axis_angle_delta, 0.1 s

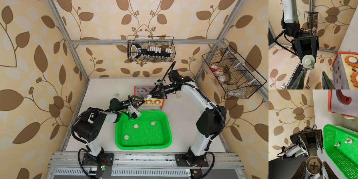R 338 -48 268, -11 92 -38, -11 -39 -91, 30. L 310 11 244, 17 -97 19, -4 -20 -98, 33. Camera -112 57 875, 63 2 -77, 1 -100 -1

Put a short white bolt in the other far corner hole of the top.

right position: 2.1 -1.1 0.2; rotation: -0.51 -0.86 0.01 4.8; gripper: 0.0
left position: 0.2 1.6 -0.3; rotation: -0.05 1.00 0.00 11.4; gripper: 3.4
